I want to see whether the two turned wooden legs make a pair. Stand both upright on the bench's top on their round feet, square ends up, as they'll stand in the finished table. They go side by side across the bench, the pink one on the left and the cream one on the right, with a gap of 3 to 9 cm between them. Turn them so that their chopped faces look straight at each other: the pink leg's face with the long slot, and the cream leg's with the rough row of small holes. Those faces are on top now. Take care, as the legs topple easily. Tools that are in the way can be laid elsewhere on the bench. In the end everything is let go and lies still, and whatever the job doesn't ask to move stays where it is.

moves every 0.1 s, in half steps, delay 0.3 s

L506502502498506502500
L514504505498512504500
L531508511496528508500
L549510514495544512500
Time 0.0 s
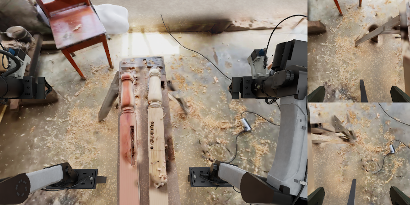C565 R581633323501589545600499500092 L401631327500589546600500501092

L571516517491566518500
L585518518491580524500
L601516515493596528500
L609512513497606530500
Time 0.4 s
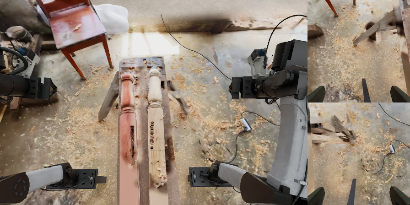C565 R581633323501589545600499500092 L409634329505590542598503483092

L614510505501612532500
L616510499501614530500
L618512487503614530500
L617512483505616528500
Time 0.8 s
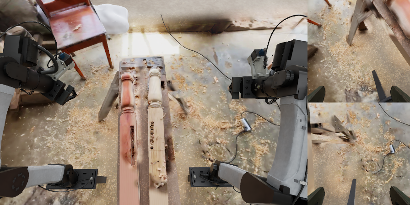C565 R581633323501589545600499500092 L427639330513594531575511435092

L615514471505616526500
L614514465505616526500
L612514455505618524500
L610516449507618522500
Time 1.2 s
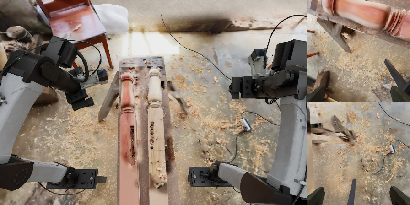C565 R581633323501589545600499500092 L448644325515597520523516404092

L605516441507618520500
L603516433507618518500
L597516425505616518500
L592518420505616516500
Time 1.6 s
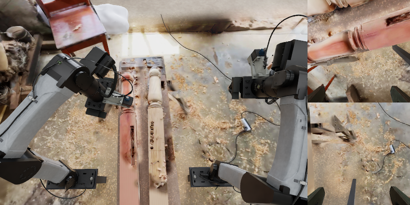C565 R581633323501589545600499500092 L466648315513599511461515409092

L588520422505608514500
L587522426503600512500
L583524436502582510500
L581526442500570508500
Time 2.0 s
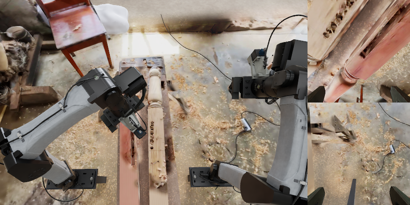C565 R581633323501589545600499500092 L482653301507600504415508447092

L574526455500552504500
L570526463500538502500
L561522473500526500500
L555518477500520500500
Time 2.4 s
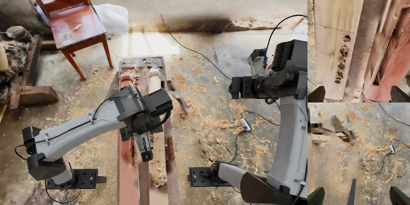C565 R581633323501589545600499500092 L494659291502600501401502483092

L541512484502514498500
L534506488502510496500
L522498493502506496500
L518496495502506496500
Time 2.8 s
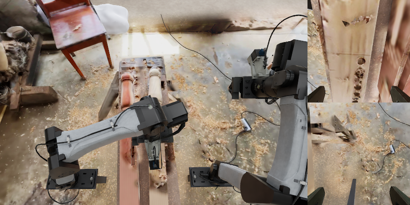C565 R581633323501589545600499500092 L501664287499600500400499493092

L516496497502504496500
L516496497502504496500
L516496497500504496500
L516496497500504496500
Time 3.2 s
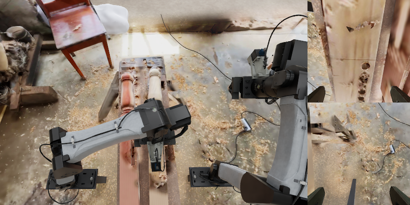C565 R581633323501589545600499500092 L502664286499600501400499494092

L516496495500504496500
L514496495
L514496495
L514496495
L514496495
L514496495
L512498495
L508498496
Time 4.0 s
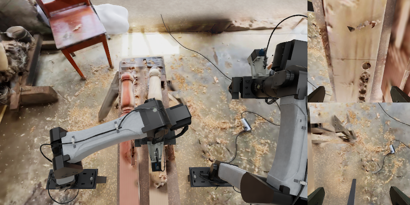C565 R581633323501589545600499500092 L502664286499600501400499495092

L504500498
hold
hold
L502500502
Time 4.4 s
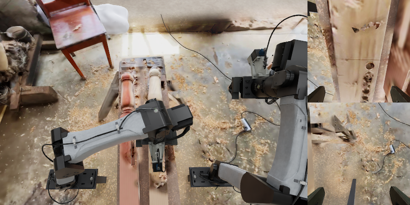C565 R581633323501589545600499500092 L504664286500600501400500496092

L502502504500502500500
L502508510498504502500
L503514514498504504500
L501520516
L499524514498502504500
L497530512
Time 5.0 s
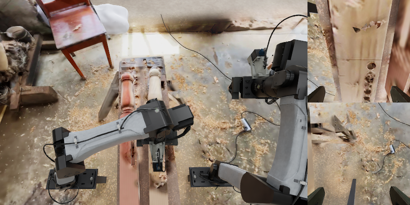C565 R581633323501589545600499500092 L505665286500600501400500498092

L490540510
L484550509496498506500
L482546507496498506500
L482536507498496504500
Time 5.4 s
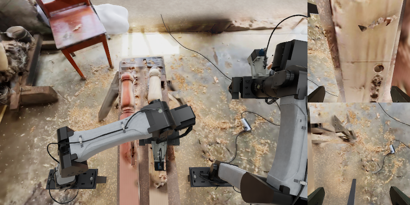C565 R581633323501589545600499500092 L507668287500600501400500501092

L482522507
L480516507
L482512507
L482512507
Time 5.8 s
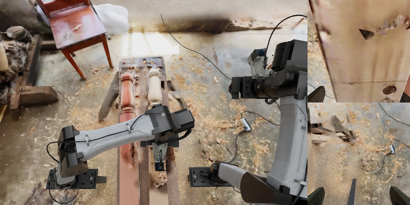C565 R581633323501589545600499500092 L506676287498600500400498502092

L482510507
L482504507
L482502507
L484502507
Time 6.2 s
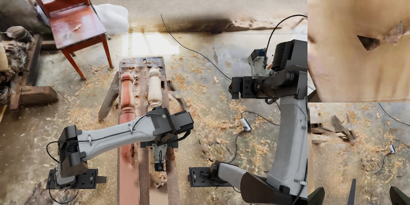C565 R581633323501589545600499500092 L506679287498600500400498502092

L484498507
L484494507
L484492509
L484492509
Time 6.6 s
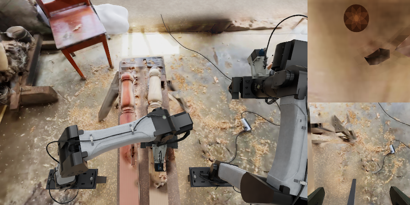C565 R581633323501589545600499500092 L506681287497600500400497502092

L484492507
L484492507
L484492507
L484490509
L484490509
L486488507
L488488507
L488488507
